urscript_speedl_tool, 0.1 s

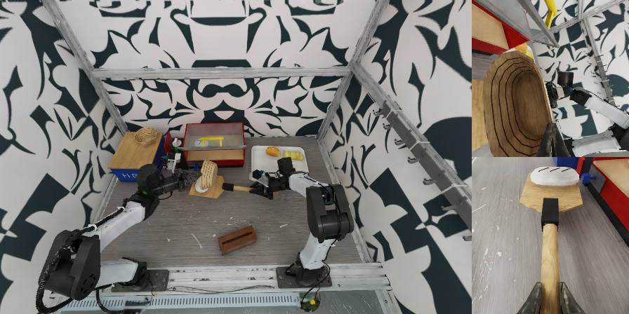R 74 795 455, -85 52 11, 12 0 99, 19. L -146 656 443, 88 13 47, 29 -92 -28, 2. Camera 884, 0 78 63, 100 0 0

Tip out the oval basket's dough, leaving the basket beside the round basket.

speedl(in_tool([0.023, -0.033, -0.016, -0.15, -0.01, 0.07]), a=5) # right
rq_move(255) # right
speedl(in_tool([0.033, 0.021, -0.150, 0.57, -0.06, 0.29]), a=5) # left
rq_move(255) # left
